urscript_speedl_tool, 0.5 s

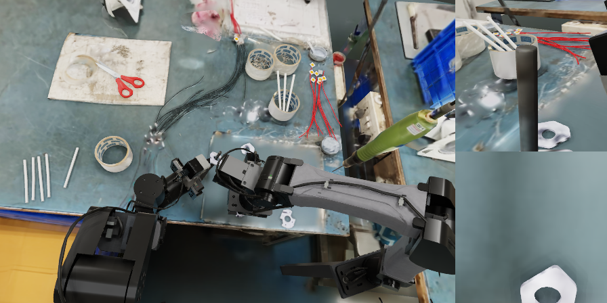R 127 698 149, -6 100 3, 100 7 -7, 46. L 44 652 247, 79 5 62, 61 13 -78, 7. Camera 744, 12 91 39, 99 -13 0

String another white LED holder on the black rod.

speedl(in_tool([-0.003, 0.005, 0.024, -0.05, -0.02, 0.01]), a=5) # right
rq_move(129) # right
speedl(in_tool([0.000, 0.000, 0.000, 0.00, 0.00, 0.00]), a=5) # left
rq_move(255) # left
